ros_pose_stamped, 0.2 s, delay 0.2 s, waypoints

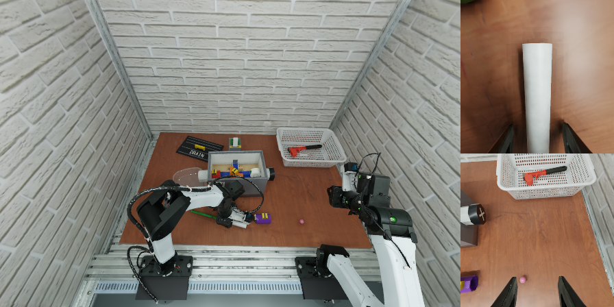R 198 -325 268, 71 -8 -70, -10 -99 1, 43. L 180 63 18, -7 -18 -98, -96 27 2, 50. Camera -140 71 865, 65 -1 -76, 0 -100 2
right_pose: {position: {x: 0.1976, y: -0.3250, z: 0.2681}, orientation: {x: 0.921, y: -0.047, z: 0.385, w: 0.024}}
right_gripper: {position: 0.0426}
left_pose: {position: {x: 0.1802, y: 0.0631, z: 0.0181}, orientation: {x: 0.601, y: -0.793, z: 0.050, w: 0.080}}
left_gripper: {position: 0.0498}

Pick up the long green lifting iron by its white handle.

right_pose: {position: {x: 0.1974, y: -0.3258, z: 0.2678}, orientation: {x: 0.922, y: -0.047, z: 0.385, w: 0.023}}
right_gripper: {position: 0.0429}
left_pose: {position: {x: 0.1796, y: 0.0597, z: 0.0194}, orientation: {x: 0.602, y: -0.793, z: 0.053, w: 0.081}}
left_gripper: {position: 0.0496}
